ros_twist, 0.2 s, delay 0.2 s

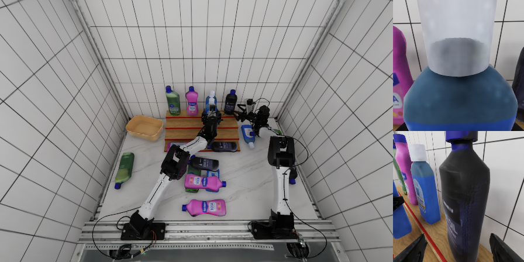R 661 -206 186, 67 74 0, 74 -67 -2, 73. L 629 -38 197, 100 1 3, 0 -100 1, 72. Camera -120 54 889, 64 0 -76, 0 -100 -1

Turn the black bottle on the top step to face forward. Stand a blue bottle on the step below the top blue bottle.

right_twist: {linear: {x: 0.000, y: 0.000, z: 0.000}, angular: {x: 0.00, y: 0.00, z: 0.00}}
right_gripper: {position: 0.073}
left_twist: {linear: {x: -0.003, y: 0.003, z: -0.059}, angular: {x: 0.10, y: 0.12, z: 0.01}}
left_gripper: {position: 0.057}
